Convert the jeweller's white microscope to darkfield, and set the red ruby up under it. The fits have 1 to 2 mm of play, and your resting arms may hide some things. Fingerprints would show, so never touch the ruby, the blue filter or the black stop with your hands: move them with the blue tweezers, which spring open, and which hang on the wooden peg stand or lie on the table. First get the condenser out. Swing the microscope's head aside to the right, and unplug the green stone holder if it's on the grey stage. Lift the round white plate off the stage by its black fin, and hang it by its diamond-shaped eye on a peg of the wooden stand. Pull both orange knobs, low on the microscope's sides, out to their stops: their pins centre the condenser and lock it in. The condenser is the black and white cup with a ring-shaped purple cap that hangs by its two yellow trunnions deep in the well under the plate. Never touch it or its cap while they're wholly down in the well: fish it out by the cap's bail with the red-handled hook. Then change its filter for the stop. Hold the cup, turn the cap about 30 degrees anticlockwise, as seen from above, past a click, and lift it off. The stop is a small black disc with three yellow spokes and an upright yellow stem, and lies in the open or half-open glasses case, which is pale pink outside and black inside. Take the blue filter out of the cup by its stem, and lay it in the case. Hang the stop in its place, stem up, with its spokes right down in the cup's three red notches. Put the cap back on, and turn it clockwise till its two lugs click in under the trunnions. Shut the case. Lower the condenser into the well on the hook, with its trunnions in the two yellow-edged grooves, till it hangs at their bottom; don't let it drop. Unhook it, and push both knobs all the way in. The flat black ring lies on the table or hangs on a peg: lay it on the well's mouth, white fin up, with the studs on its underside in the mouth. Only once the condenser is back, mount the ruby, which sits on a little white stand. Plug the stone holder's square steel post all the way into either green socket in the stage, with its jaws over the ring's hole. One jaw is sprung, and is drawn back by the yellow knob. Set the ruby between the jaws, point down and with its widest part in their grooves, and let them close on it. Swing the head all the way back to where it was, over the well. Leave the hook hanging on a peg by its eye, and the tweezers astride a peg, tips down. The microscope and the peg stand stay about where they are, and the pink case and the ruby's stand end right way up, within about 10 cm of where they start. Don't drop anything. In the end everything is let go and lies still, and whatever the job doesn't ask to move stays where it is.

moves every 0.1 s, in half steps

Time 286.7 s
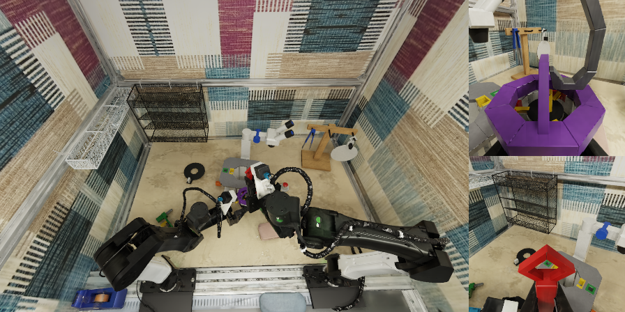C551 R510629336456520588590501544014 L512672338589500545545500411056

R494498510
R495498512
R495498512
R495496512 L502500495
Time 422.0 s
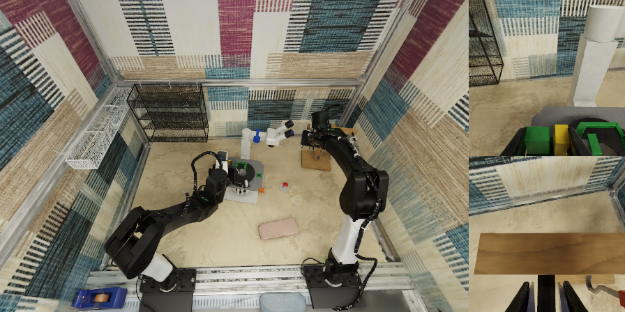C551 R589673417512576564598501481031 L491667380517521596599500483037

R501508497 L500498500500500500504
R501508497
R500486500 L500508500500500500490
R498464501500500500500 L502518499
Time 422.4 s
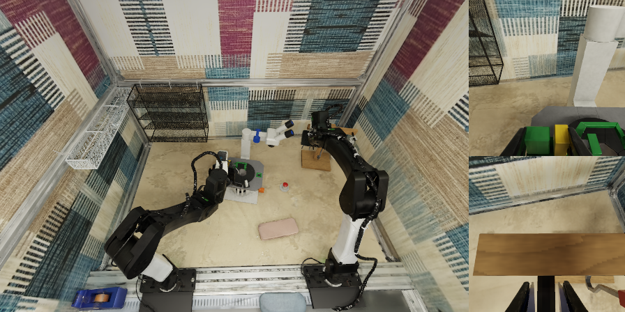C551 R589673417512577563598500481031 L491667380517521596599500483037

R498448501 L502524499497500499504
R498434501507500501500 L500534500
R496420497510500502500 L502534499497500499490
R494412492512498501500 L503532501
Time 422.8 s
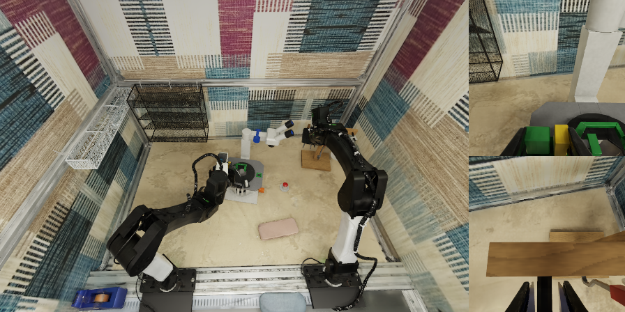C551 R589670416513579560598499481031 L491670380517522596599500483037

R491418478512498501500 L502528499499500498504
R490428467512498501500 L500524500
R491432464512500503500 L500516500
R490426461515500504500 L500514500499500498490
